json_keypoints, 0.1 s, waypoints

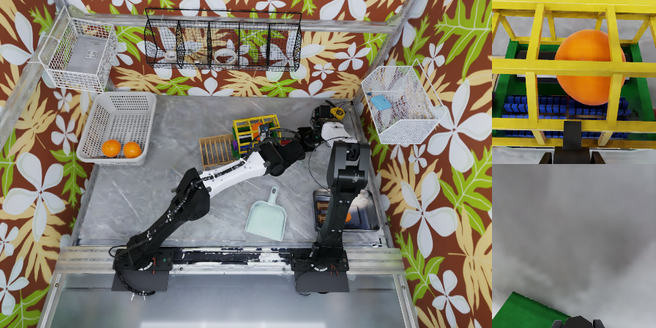R 469 -252 35, 27 44 -85, -91 -17 -38, 19. L 381 -105 145, 78 18 -60, 21 -98 -2, 23. Camera -161 -26 981, 49 -2 -87, 0 -100 2
{"right": {"points": [436.3, -305.3, 137.8, 486.9, -248.9, 42.7, 451.6, -255.7, 27.9]}, "left": {"points": [286.7, -125.6, 216.6, 385.1, -125.6, 144.6, 376.2, -83.6, 145.3]}}

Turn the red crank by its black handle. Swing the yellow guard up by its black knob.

{"right": {"points": [414.2, -308.2, 129.8, 457.1, -253.6, 30.5, 426.2, -260.0, 19.3]}, "left": {"points": [290.7, -123.5, 212.3, 386.4, -124.2, 137.3, 379.0, -86.1, 137.6]}}
